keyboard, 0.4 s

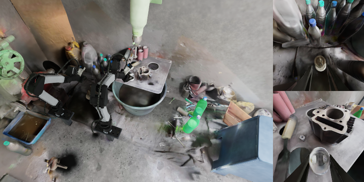R -60 961 875, 70 58 42, 51 1 -86, 47. L -499 1067 961, 32 69 65, 88 4 -48, 36. Camera 1354, -1 80 60, 100 1 0

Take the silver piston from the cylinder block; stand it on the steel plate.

R> a1 f1 s1 z18
